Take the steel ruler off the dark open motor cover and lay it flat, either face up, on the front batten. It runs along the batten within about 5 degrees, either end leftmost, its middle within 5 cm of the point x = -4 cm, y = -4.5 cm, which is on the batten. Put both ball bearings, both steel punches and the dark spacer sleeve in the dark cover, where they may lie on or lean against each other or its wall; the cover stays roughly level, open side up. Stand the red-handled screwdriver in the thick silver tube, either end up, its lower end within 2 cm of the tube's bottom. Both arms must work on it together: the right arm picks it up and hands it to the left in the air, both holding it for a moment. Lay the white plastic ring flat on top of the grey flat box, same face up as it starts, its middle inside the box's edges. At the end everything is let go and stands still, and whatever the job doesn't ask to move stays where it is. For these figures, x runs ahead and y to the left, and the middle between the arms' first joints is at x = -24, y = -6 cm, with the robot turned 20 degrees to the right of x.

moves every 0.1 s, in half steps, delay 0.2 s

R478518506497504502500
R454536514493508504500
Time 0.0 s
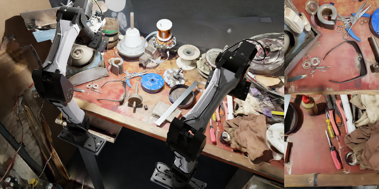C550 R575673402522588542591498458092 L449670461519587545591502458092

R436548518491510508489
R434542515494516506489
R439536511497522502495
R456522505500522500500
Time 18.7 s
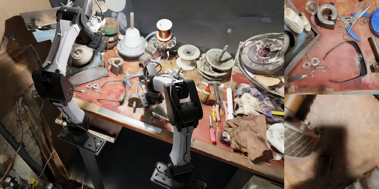C550 R506738436489595529590498543041 L449670461519587545591502458092

R488494507503502505500
R488494507503502505500
R486492508503500505500
R486492508503500505500
R486492508505500504500
R486492508506500506500
R486490508506500506500
R486490508506500506500
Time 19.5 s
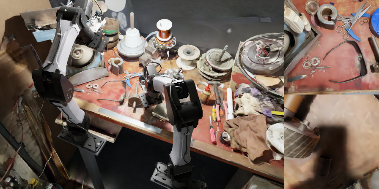C550 R506739436489595529590498543041 L449670461519587545591502458092

R488492507503500505500
R488492507505500504500
R488492507505500504500
R488492507503500505500
R488490507503500505500
R488492507505500504500
R486492508505500504500
R488490507505500504500
R488492507503500505500
R488492507503500505500
R486490508505500504500
R486492508505500504500
R486496508
R483502510502500503500
R481508511500498504500
R481510514499498503500
R478506518
R476498522505496504500
R473494526505496504500
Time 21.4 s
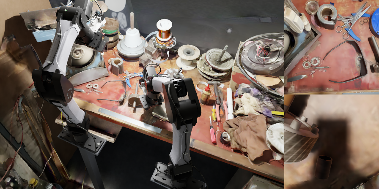C550 R506743435490597524590499543041 L449670461519587545591502458092

R473492528505496504500
R473492528508496505500
R473492526508496505500
R473494526510496505500
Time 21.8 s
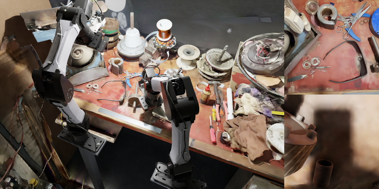C550 R506746435491597522590499543041 L449670461519587545591502458092

R474498527510496505500
R476498526510496505500
R477500523508496505500
R478502521508496505500
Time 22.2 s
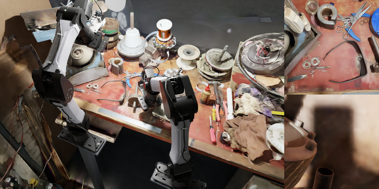C550 R505748436490597523590499543041 L449670461519587545591502458092

R478502518508496505500
R481504514505498504500
R481506511505498504500
R482504509505498504500
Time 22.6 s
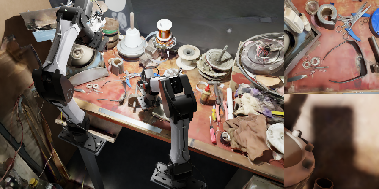C550 R505749438490597524590499543041 L449670461519587545591502458092

R500500500500500500500
hold
R500498500
R496496498
R496494498
R495492496
R495492496
R495494496500498500460
R495494496500498500460
R495494496500498500483
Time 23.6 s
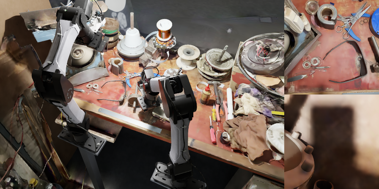C550 R505749438490597524590499543017 L449670461519587545591502458092

R495494496500498500485
R495492496500498500485
R496494498500498500485
R497492499
R498492501
R498492501
R498492501
R498492501
R498492501
R498492501
R498492501
R498492501
R498494501
R498494501
R498494501
R498494501
R498494501
R498494501
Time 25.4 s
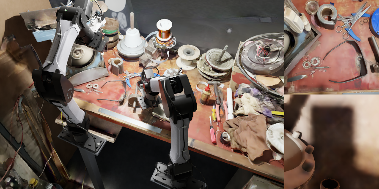C550 R505749438490597524590499544015 L449670461519587545591502458092

R498494501
R498494501
R498494501
R498494501
R498494501
R498494504
R498494504
R497494507
R497494507
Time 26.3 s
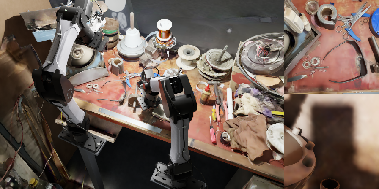C550 R505749437490597523590499544015 L449670461519587545591502458092

R497494507
R499468503
R502444499
R502416496504506502490
R501398502507512503490
R508396505507528503490
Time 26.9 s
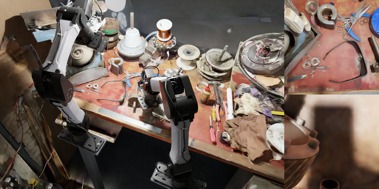C550 R505746435490597522590499544015 L449670461519587545591502458092

R515404502504542502490
R536432506500552500490
R551454511500556500490
R574476521502560499490
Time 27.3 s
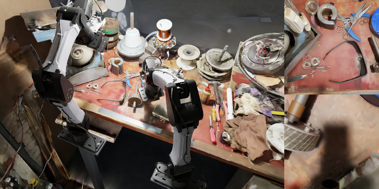C550 R506730436491596527594499534015 L449670461519587545591502458092

R590484529502562499490
R570484530506546499490
R567484534509544499490
R571488536509546499490
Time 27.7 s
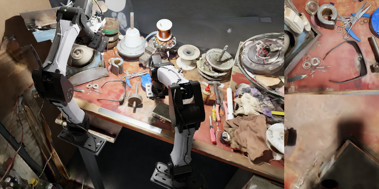C550 R518727436500597525600499506015 L449670461519587545591502458092

R558488533507538500490
R571488539509542499490
R576494540506546499490
R562500532504538500490
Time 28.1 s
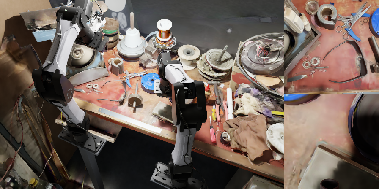C550 R526726438503596527600499491015 L449670461519587545591502458092

R570508534503542498490
R577518535501546497490
R580528538502550499490
R580536538502552499490
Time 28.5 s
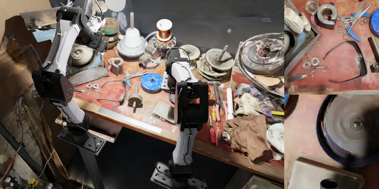C550 R535723441508596528596500473015 L449670461519587545591502458092

R560558534502538499490
R547574539503524498490
R534586540505514497490
R525596534505510497490
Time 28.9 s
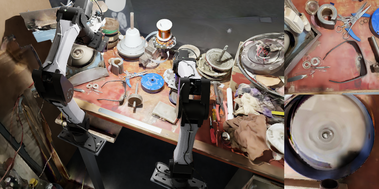C550 R546729444513596524589499454015 L449670461519587545591502458092

R519588524503508498490
R515572521505506497490
R515552521505506497490
R516542518505506497490
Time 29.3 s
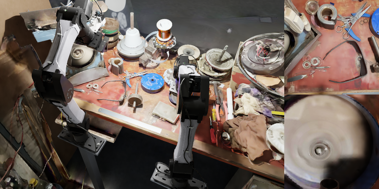C550 R547738445513596524588499453015 L449670461519587545591502458092

R514538515502506496516
R515538509501506497516
R514538508499506498514
R515538505498506497500
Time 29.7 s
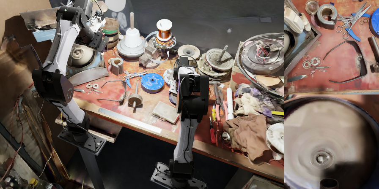C550 R547739447514595527588501453023 L449670461519587545591502458092

R514538503496506498500
R514538503498506497500
R513510502498506497500
R512482500498506497500
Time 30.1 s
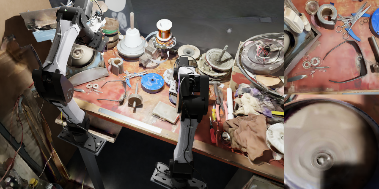C550 R547739447514595527588501453030 L449670461519587545591502458092

R511446498498506497500
R509410499501506497500
R509378504505502497500
R507362500507496496500
R526374519506484494500
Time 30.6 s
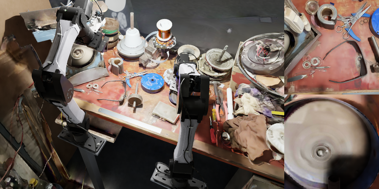C550 R547730447514596526588500453030 L449670461519587545591502458092

R541394536505470492500
R554440554502468492500
R558486565497468495500
R554530570491468496500
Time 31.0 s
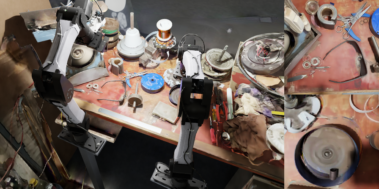C550 R551709451515593534592500460030 L449670461519587545591502458092

R536544555490474499500
R538534559495474499500
R542520568500474500500
R553516587503472498500
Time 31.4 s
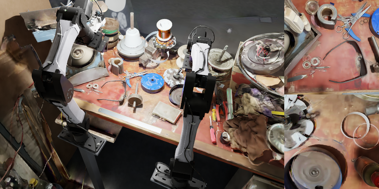C550 R560708460513593534596496473030 L449670461519587545591502458092

R544526564500478500500
R538554554494480501500
R531574551489478505500
R525568548491482505500
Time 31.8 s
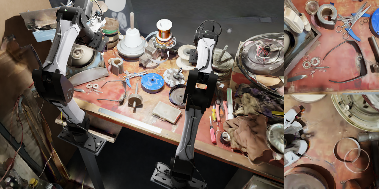C550 R567707471512592538598494484030 L449670461519587545591502458092

R519590531485488507500
R510600513482494509500
R506580513486496508500
R506580513488498507500
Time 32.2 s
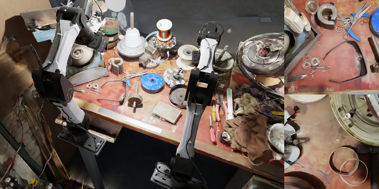C550 R570715475508594533599495491030 L449670461519587545591502458092

R506578513488500507500
R507576512490500506500
R507576512490500506500
R506570510490502506500
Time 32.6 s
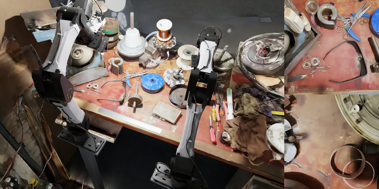C550 R570722476506596528600496492030 L449670461519587545591502458092

R506564510493502507500
R505560509493502507500
R505558509494502506500
R505560509493502507500
